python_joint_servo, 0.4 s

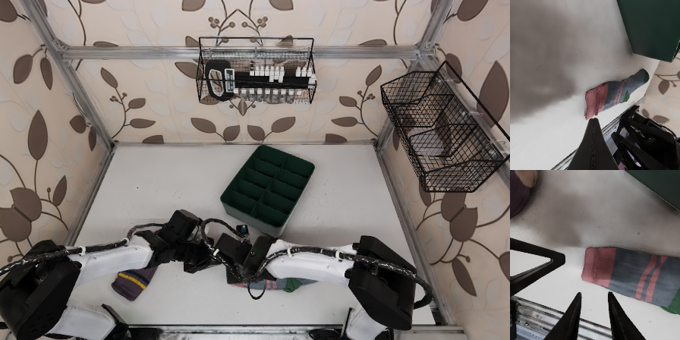R joints 65 92 57 -37 9 55, 170 -11 76, 28 21 -94, 16 -97 -17, 34. L joints -37 83 35 -11 27 -55, 207 58 61, 10 -64 -76, 15 -75 65, 0. Camera -139 -60 892, 64 1 -77, 1 -100 -1
right.servo_j([1.129, 1.607, 0.993, -0.641, 0.165, 0.968])
right.gripper.move(0.034)
left.servo_j([-0.644, 1.447, 0.609, -0.185, 0.465, -0.958])
left.gripper.move(0.000)

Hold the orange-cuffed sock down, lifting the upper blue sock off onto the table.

right.servo_j([1.143, 1.664, 1.055, -0.689, 0.127, 0.992])
left.servo_j([-0.649, 1.446, 0.616, -0.183, 0.467, -0.960])
